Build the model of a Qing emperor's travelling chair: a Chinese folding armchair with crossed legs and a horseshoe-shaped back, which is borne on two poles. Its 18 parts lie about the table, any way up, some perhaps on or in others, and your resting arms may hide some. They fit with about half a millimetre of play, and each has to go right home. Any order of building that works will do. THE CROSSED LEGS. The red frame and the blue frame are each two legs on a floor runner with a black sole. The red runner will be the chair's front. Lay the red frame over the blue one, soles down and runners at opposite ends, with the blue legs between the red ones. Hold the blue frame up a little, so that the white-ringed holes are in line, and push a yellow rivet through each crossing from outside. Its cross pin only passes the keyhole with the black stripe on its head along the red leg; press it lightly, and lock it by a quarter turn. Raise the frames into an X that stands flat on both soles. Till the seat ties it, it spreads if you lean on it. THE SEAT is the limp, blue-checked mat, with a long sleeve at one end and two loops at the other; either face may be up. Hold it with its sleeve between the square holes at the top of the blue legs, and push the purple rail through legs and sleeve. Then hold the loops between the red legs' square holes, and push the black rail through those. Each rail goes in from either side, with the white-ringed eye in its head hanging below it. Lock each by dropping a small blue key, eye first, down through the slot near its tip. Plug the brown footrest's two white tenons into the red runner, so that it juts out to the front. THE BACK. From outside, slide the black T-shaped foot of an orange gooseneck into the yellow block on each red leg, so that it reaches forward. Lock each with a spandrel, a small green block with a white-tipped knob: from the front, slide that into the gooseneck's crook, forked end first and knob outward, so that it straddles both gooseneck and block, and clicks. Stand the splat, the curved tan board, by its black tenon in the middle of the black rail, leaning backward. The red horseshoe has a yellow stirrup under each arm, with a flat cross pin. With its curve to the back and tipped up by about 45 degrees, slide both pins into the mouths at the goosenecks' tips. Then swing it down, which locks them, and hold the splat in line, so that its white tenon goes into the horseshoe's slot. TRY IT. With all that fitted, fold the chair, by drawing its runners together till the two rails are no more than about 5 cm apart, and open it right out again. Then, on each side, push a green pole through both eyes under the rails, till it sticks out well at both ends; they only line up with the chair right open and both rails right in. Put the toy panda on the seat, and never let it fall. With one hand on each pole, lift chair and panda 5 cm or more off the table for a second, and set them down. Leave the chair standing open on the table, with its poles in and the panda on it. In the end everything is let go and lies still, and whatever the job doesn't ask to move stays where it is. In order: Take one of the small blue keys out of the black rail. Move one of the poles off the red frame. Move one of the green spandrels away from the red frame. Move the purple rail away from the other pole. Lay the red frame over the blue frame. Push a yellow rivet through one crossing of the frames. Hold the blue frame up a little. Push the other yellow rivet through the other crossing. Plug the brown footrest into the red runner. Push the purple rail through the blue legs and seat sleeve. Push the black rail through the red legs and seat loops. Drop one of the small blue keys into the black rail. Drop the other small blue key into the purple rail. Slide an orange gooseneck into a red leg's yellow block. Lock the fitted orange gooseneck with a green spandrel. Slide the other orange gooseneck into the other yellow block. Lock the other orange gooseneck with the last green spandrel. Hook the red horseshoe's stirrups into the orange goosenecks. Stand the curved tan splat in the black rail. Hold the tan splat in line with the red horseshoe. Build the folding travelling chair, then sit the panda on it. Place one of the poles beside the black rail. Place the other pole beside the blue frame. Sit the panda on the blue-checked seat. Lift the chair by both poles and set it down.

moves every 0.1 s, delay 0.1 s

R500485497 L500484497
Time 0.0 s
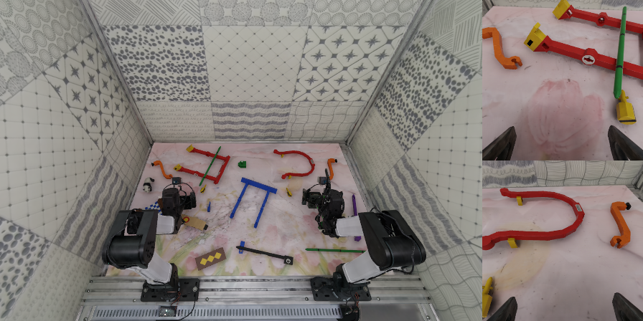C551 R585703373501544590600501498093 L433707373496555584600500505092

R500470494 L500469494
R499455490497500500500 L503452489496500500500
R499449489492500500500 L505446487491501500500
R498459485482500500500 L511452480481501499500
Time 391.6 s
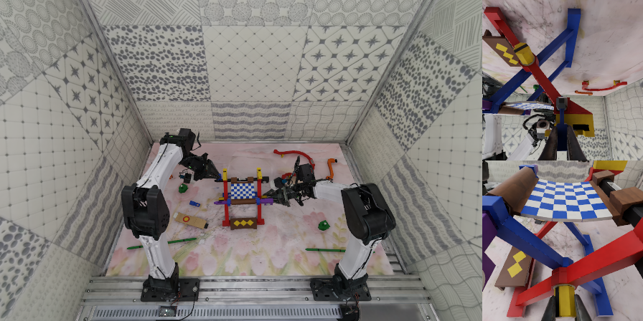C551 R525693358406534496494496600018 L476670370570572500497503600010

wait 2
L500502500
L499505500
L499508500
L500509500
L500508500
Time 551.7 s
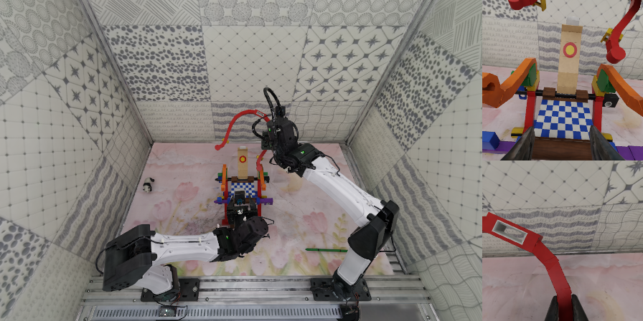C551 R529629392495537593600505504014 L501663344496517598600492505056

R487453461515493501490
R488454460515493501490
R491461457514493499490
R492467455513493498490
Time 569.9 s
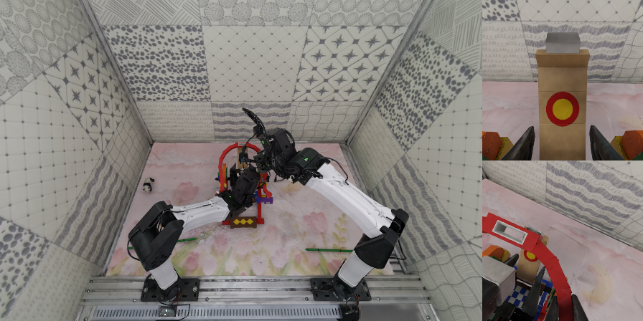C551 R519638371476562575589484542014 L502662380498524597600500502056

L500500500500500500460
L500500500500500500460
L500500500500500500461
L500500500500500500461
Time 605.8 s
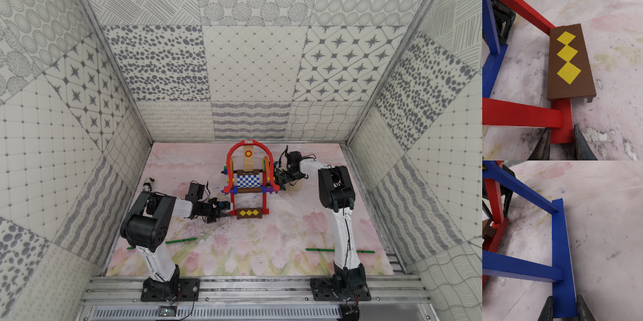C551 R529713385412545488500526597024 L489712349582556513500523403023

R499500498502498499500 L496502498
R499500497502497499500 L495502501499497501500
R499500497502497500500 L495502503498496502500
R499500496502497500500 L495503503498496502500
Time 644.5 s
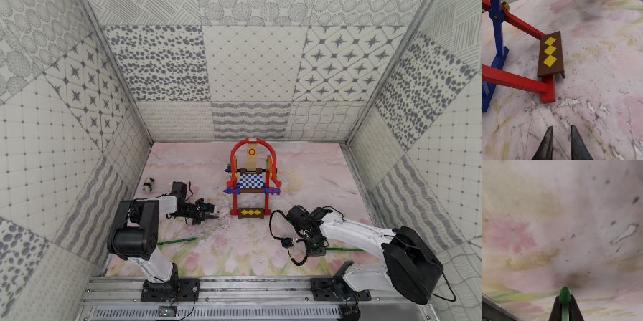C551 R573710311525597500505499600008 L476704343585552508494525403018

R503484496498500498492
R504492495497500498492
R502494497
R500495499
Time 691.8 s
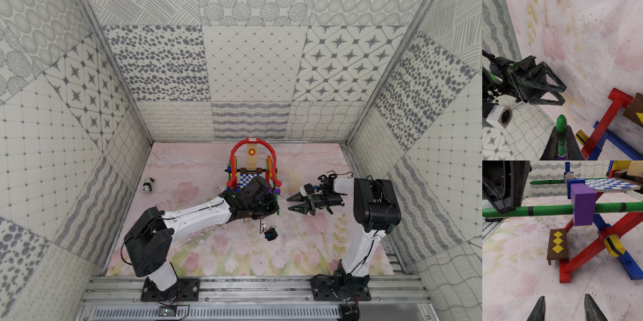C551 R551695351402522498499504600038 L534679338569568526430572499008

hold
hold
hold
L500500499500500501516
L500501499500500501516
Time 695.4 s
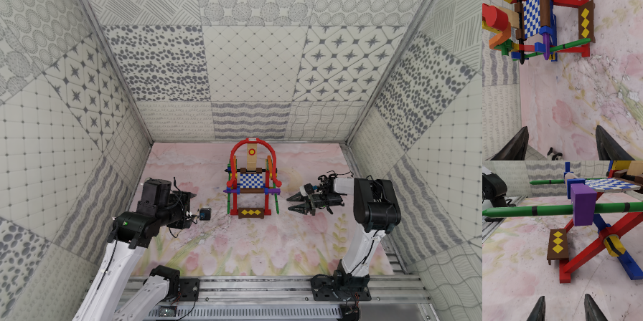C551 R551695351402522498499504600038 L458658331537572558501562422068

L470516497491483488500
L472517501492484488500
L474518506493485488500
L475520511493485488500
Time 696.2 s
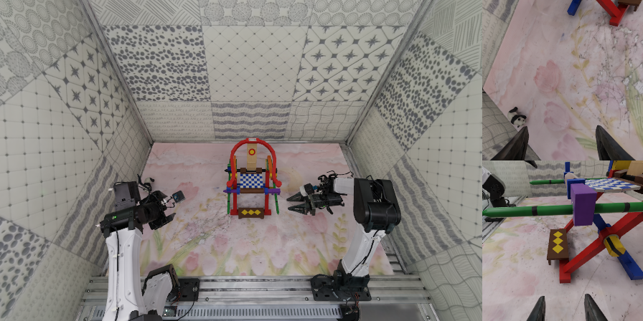C551 R551695351402522498499504600038 L435669337523577559549543424068

L481513524500485491500
L484510520501487492500
L480513522500485492500
L477513524500483492500
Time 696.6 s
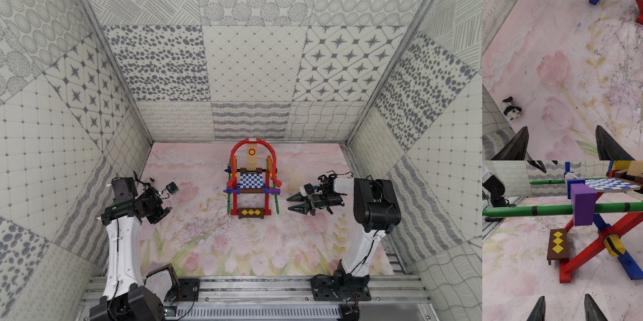C551 R551695351402522498499504600038 L429673343520578559561537430068

L481511521501485493500
L478514522500484493500
L475514523500482493500
L477512520500484494500
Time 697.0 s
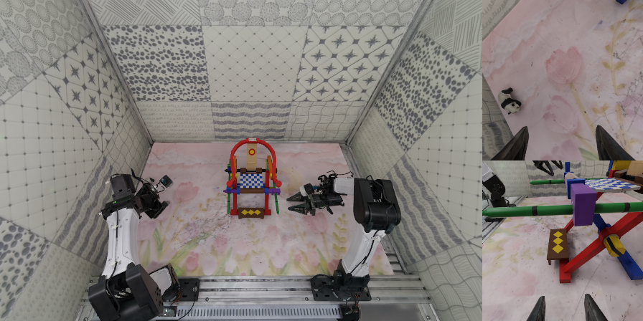C551 R551695351402522498499504600038 L422678351517578560575529441068

L474513522500483494500
L472511525501481494500
L475509522501484496500
L473508524502482496500
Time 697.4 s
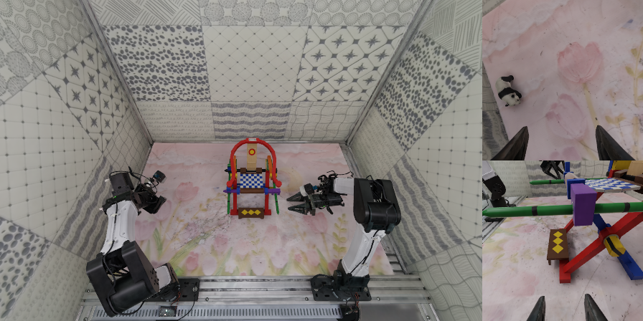C551 R551695351402522498499504600038 L416684356513579560585522452068

L470505528503481496500
L473502525503483497500
L470505526503482496500
L469506527503480495500
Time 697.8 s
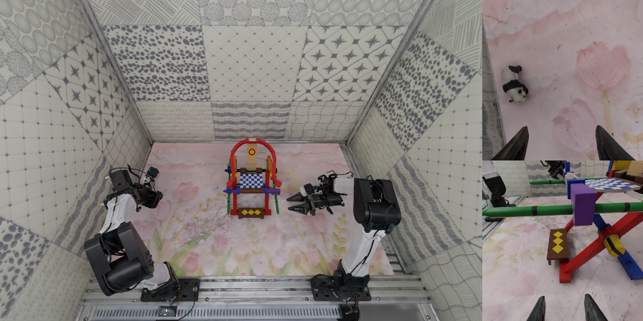C551 R551695351402522498499504600038 L408690363508580559594514469068

L472504524503483496500
L472505525503483496500
L473503523503483497500
L473503524503483497500
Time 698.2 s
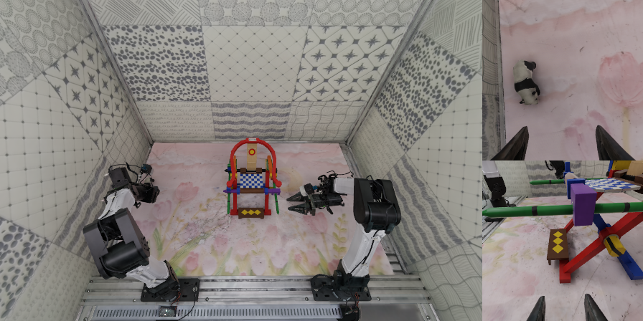C551 R551695351402522498499504600038 L401694370503581559599507485068

L480501517503487498500
L482500514503489499500
L484499513503491499500
L483500514503491499500
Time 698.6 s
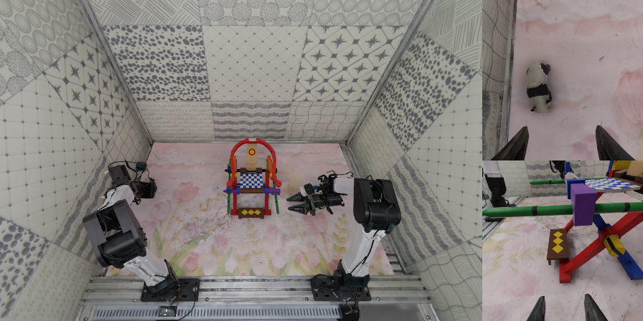C551 R551695351402522498499504600038 L395697374499581559600503498068

L485500513502492500500
L487499511502493500500
L488498510502494500500
L488498510502494500500
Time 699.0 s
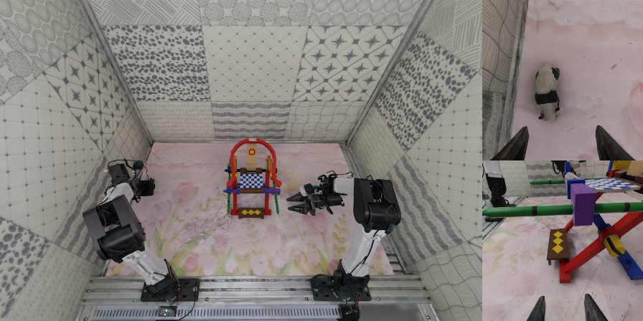C551 R551695351402522498499504600038 L392699377497581559600501505068

L488499509502494500500
L489498508502495501500
L492497506502496501500
L493496505502498502500
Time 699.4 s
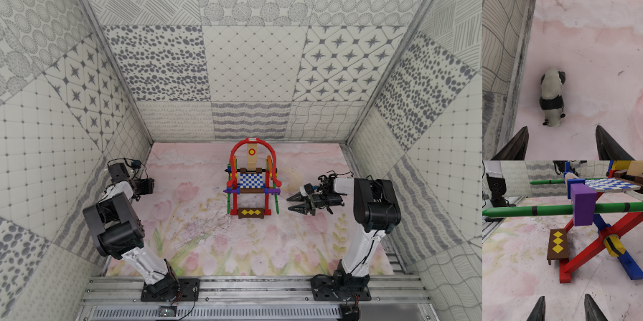C551 R551695351402522498499504600038 L390700379495581559600499510068

L494495505502499502500
L494496504502499502500
L495496504502499502500
L496496503
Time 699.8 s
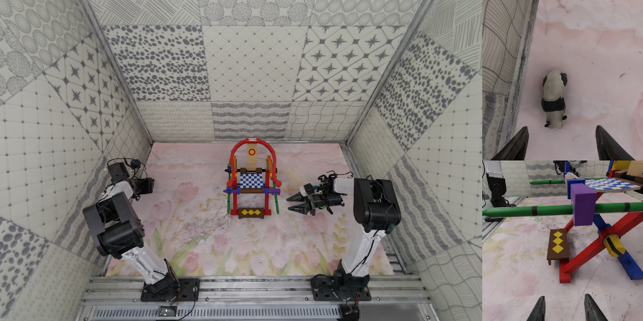C551 R551695351402522498499504600038 L390700379495580559599499511068

L497497502
L498498501
hold
hold
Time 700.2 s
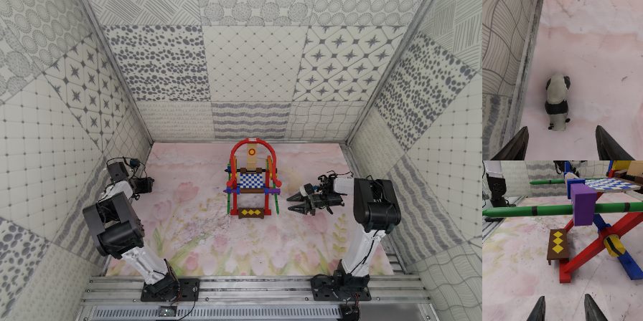C551 R551695351402522498499504600038 L389699380493580560599500511068

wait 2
L498508507500503501500
L495516513500506501500
L495521517500507500500
L497521516500507500500
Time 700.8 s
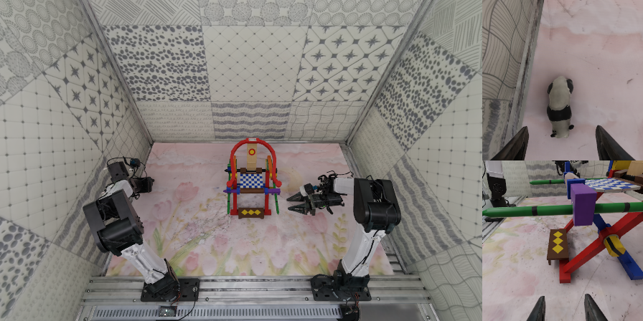C551 R551695351402522498499504600038 L387702382493580560599501510068

L501511511501506500500
L503506511502505500492
L504505511503505500492
L504508512502504499500
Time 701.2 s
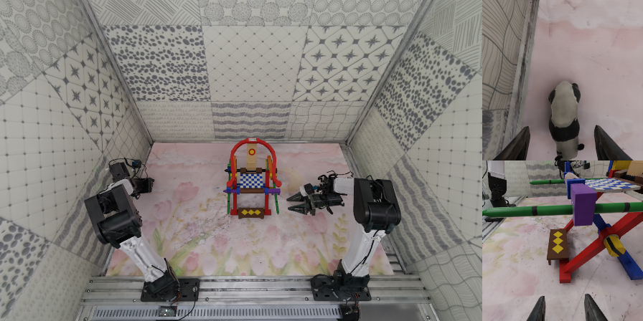C551 R551695351402522498499504600038 L386707385495581559600501507063

L506507509501504499500
L507506508501504499500
L507505508502504499500
L506506509502503499500
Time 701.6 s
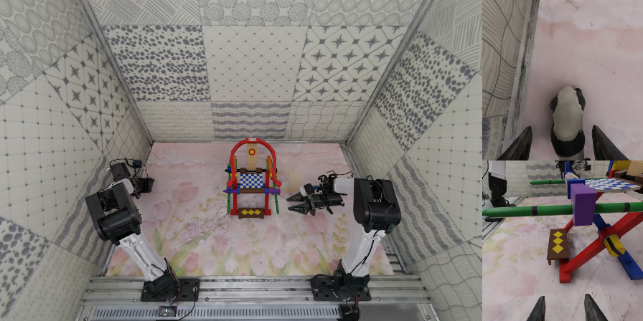C551 R551695351402522498499504600038 L385709387495580559600501507061

L507508509501503499500
L507507509501503499500
L508504508501503499500
L509502507501503499500
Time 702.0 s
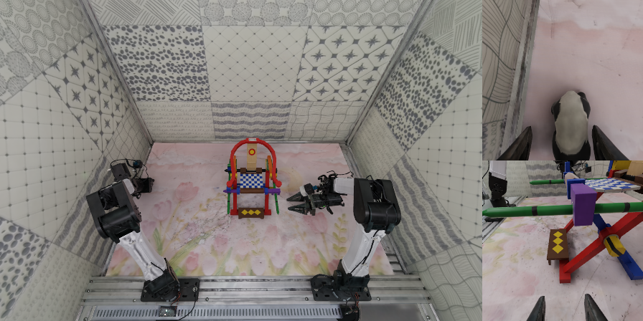C551 R551695351402522498499504600038 L384711388495580560600501507061

L509501505501503499500
L509501504500503499500
L509501504500503499500
L509502504500503499500
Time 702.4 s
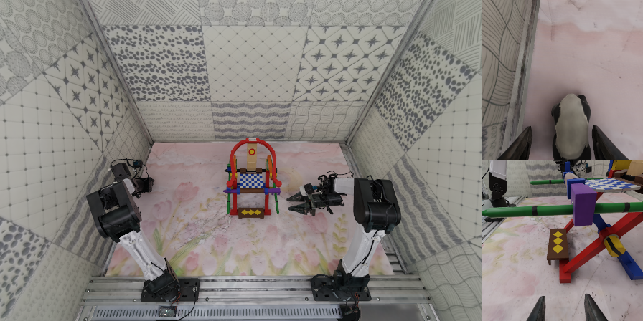C551 R551695351402522498499504600038 L384711389494580560600502507061

L509502502500503498500
L506502501
L503501500
L502501499
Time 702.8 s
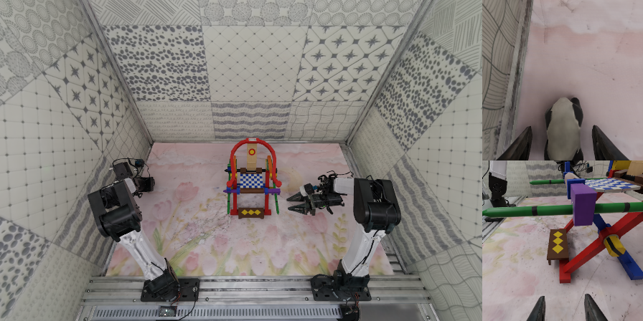C551 R551695351402522498499504600038 L386711390496579561600501505061

hold
hold
hold
hold
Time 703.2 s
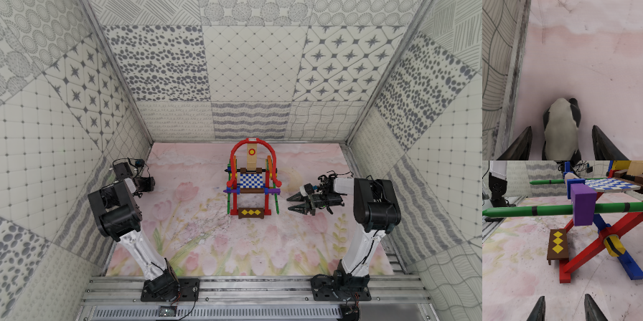C551 R551695351402522498499504600038 L386711390497579561600500504061

L500501499499500500460
L500500499500500500460
L500500499500500501460
L500501499500500501466
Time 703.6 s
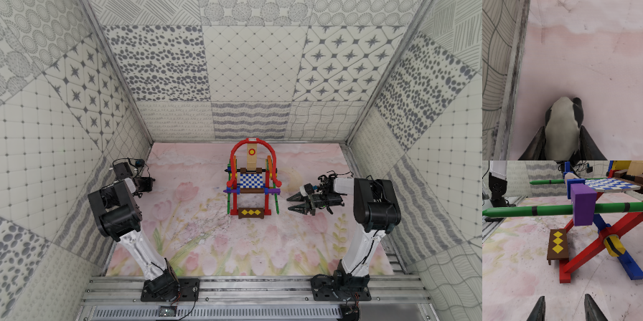C551 R551695351402522498499504600038 L386711390498579561600500504035

L500501499500500500466
L500501499500499500466
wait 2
L500491499
L499481499
L500471499
L499461499
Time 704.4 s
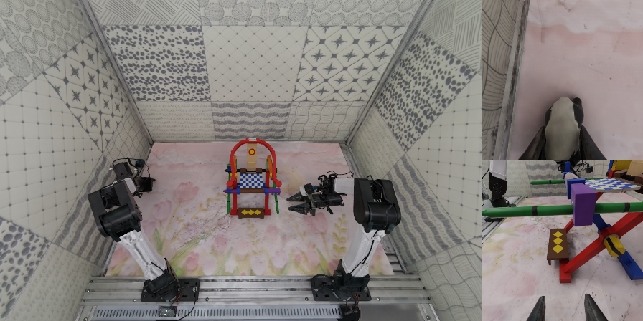C551 R551695351402522498499504600038 L387711389498580560600500504034

L498463501
L497468503503500502490
L498477503502500502490
L498483502
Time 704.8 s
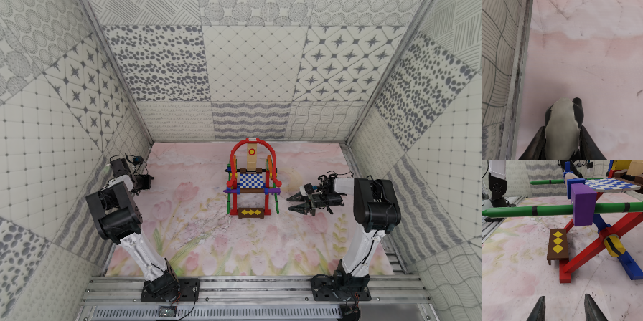C551 R551695351402522498499504600038 L387706389499581559600499504034

L497482503503499502490
L497482505503499502490
L497482505503499502490
L497485504503500502490
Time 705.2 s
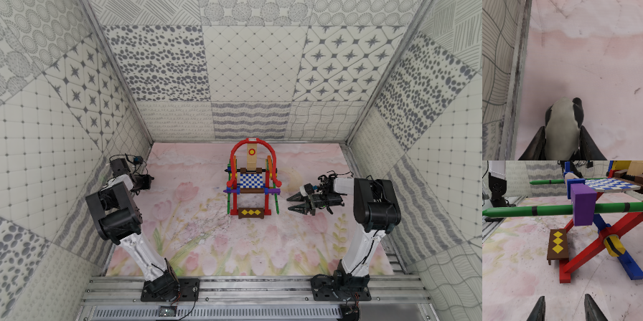C551 R551695351402522498499504600038 L387705389499581559600499504034

L498492502
hold
L500503499
L500503499
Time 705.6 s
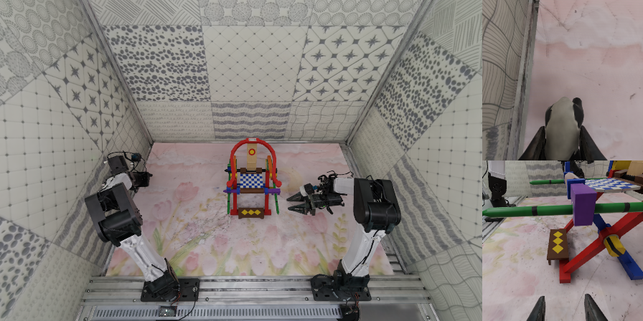C551 R551695351402522498499504600038 L386701390497579561600500504034

L500503499
L500503499
L500503499
L500503499
L500503499
L500503499
L500503499
R499495502495500498500 L512497491
R497490504489501496500 L523491483
R497487506486501495500 L531486477
R497484506484502493492 L534477478
R495484505482502492492 L533476478
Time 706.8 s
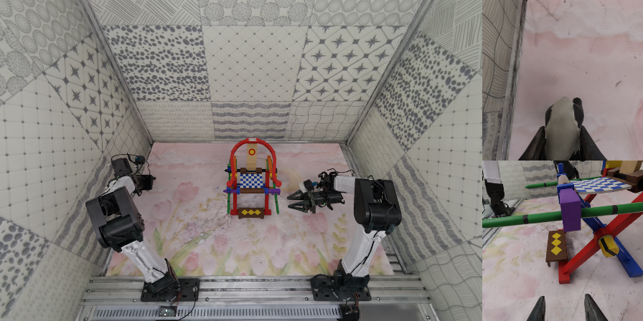C551 R551693352403523498501511599038 L392701385498581559600500503034

R495485504481502492495 L532481477
R495485504481502491500 L533485475
R496485504481503491500 L533487474
R496485503481503491500 L532487473
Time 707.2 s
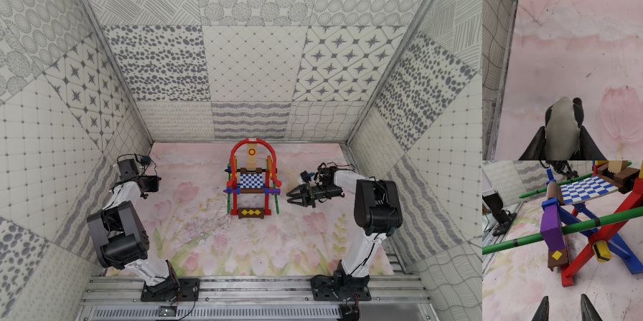C551 R549688355404529496505528596031 L403692378498579562600501502034

R496484504482504491500 L532486473498499499490
R496484504482505490500 L532487473
R496485504483505490500 L531489473498499498490
R496485504483506490500 L532490471498498498490
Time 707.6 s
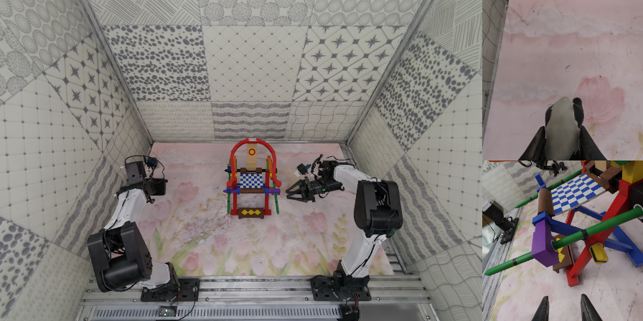C551 R548684357407535494511544589031 L414685371498578562600501501034

R496486505483507490500 L531490470497498498490
R496487505484507491500 L531490471497497499490
R496488506484508491500 L530490471497497499490
R496488507485508491500 L530492470496497499490
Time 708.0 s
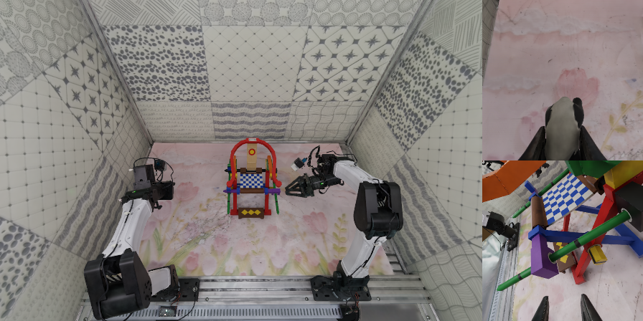C551 R547680358409541493520557580031 L425679363500577563600501499034

R496488506486508490500 L528493471496496499490
R496488507486508490500 L528493471496496499490
R496489507486509490500 L527493470496496499490
R496490507487509491500 L525493471496495499490
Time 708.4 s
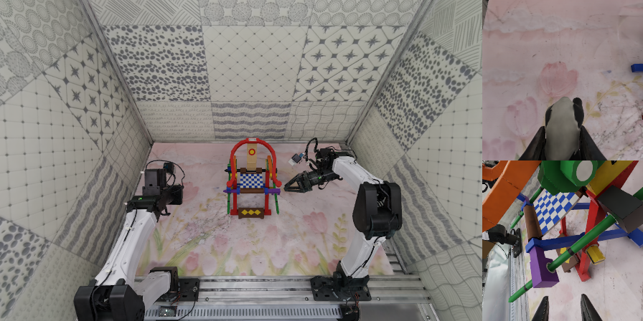C551 R546677360412547493530567568031 L437674355502577563600500497034

R496493507486509491500 L524491471496495500490
R496493508487509491500 L524488472497494500490
R496494509487509491500 L523484475498494501490
R496498509487510490500 L522481476500493501490
